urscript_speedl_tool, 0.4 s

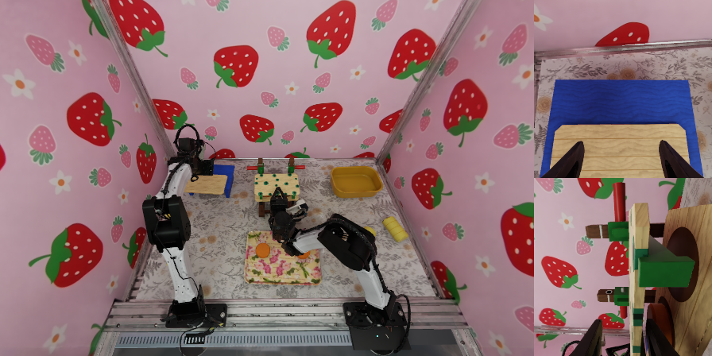R 43 731 528, -1 -5 100, -3 100 5, 42. L -288 730 666, 5 77 63, 100 0 -8, 71. Camera 893, 0 77 64, 100 0 0

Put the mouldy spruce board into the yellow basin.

speedl(in_tool([0.000, 0.001, 0.007, 0.00, 0.01, 0.00]), a=5) # right
rq_move(142) # right
speedl(in_tool([0.000, 0.000, 0.000, 0.00, -0.01, 0.00]), a=5) # left
rq_move(65) # left
